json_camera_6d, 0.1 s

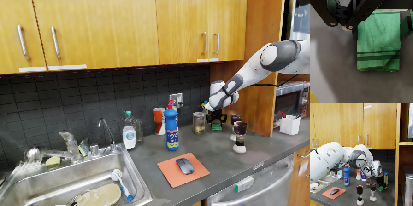R 448 169 1098, 15 89 43, -97 5 25, 62. Camera 441, -8 -97 -21
{"arm": {"position": [0.448, 0.169, 1.098], "rotation": [-0.197, 0.457, -0.867, -0.968, 0.049, 0.246], "gripper": 0.062}}

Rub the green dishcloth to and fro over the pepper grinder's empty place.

{"arm": {"position": [0.479, 0.177, 1.068], "rotation": [-0.226, 0.461, -0.858, -0.963, 0.025, 0.267], "gripper": 0.022}}
